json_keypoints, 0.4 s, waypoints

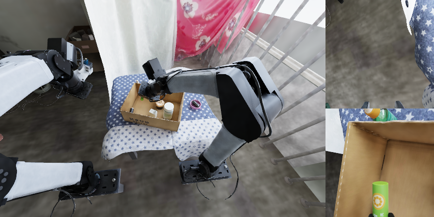R 360 17 128, 47 46 -76, -7 -83 -55, 14. L 328 282 195, 44 28 -86, -23 -88 -41, 27. Camera -65 -17 580, 59 -10 -80, -11 -99 4
{"right": {"points": [303.7, -37.5, 219.2, 360.9, 31.5, 137.5, 358.4, 2.8, 118.8]}, "left": {"points": [276.1, 248.2, 297.2, 322.9, 260.8, 185.0, 333.8, 302.6, 204.2]}}

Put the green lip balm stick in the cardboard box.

{"right": {"points": [308.0, -5.3, 175.7, 382.4, 57.6, 105.0, 378.0, 43.9, 91.0]}, "left": {"points": [277.3, 247.9, 295.8, 323.2, 261.0, 183.3, 333.9, 302.4, 202.2]}}
